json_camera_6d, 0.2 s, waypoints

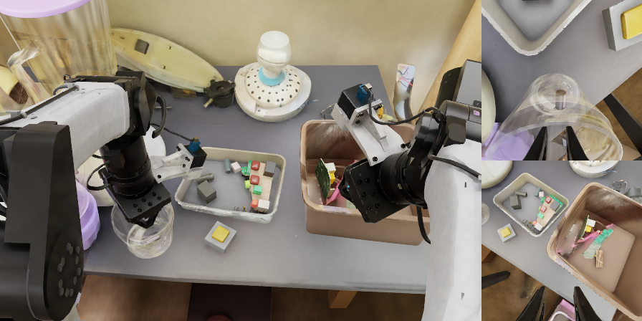R 151 33 576, -27 13 95, 88 -36 30, 29. L -151 88 685, -1 64 77, 59 62 -51, 20. Camera 665, 0 -62 -78
{"right": {"position": [0.151, 0.033, 0.576], "rotation": [-0.385, -0.923, 0.019, 0.881, -0.362, 0.305], "gripper": 0.029}, "left": {"position": [-0.151, 0.088, 0.685], "rotation": [0.804, -0.454, 0.383, 0.594, 0.621, -0.511], "gripper": 0.020}}

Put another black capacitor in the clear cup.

{"right": {"position": [0.151, 0.032, 0.576], "rotation": [-0.392, -0.920, 0.011, 0.876, -0.370, 0.311], "gripper": 0.030}, "left": {"position": [-0.119, 0.018, 0.668], "rotation": [0.831, -0.464, 0.307, 0.556, 0.689, -0.465], "gripper": 0.019}}
